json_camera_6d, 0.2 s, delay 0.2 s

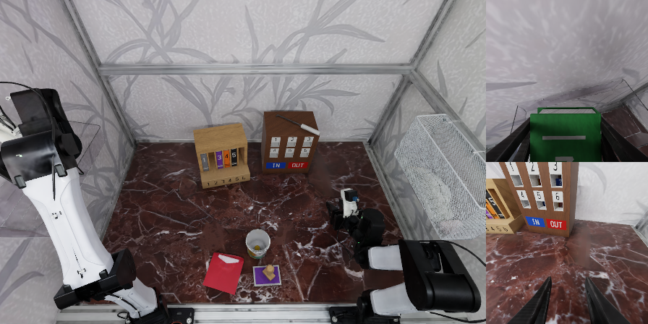R 334 152 918, -24 -51 83, 97 -19 16, 49. L -475 -9 538, -86 10 50, 28 -73 63, 80. Camera 889, 0 -64 -77
{"right": {"position": [0.334, 0.152, 0.918], "rotation": [-0.074, -0.841, -0.536, 0.968, -0.191, 0.165], "gripper": 0.049}, "left": {"position": [-0.475, -0.009, 0.538], "rotation": [-0.430, -0.680, -0.593, 0.282, -0.726, 0.628], "gripper": 0.080}}

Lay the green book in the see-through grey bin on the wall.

{"right": {"position": [0.334, 0.152, 0.918], "rotation": [-0.075, -0.841, -0.536, 0.968, -0.191, 0.165], "gripper": 0.050}, "left": {"position": [-0.485, -0.001, 0.533], "rotation": [-0.432, -0.667, -0.607, 0.238, -0.733, 0.637], "gripper": 0.038}}
